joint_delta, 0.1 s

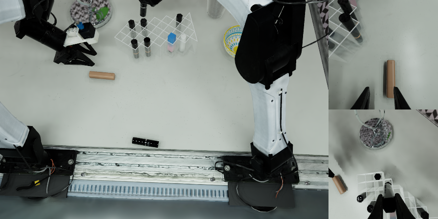R joints 33 123 118 -51 -15 -13, 434 28 173, 32 49 -81, 78 -62 -7, 19. L joints -1 100 63 -54 42 90, 294 185 75, -3 -67 -74, -100 3 2, 36. Camera -118 -41 699, 38 1 -92, 4 -100 1

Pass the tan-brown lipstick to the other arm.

R490519527444536477487 L477482469524429482501
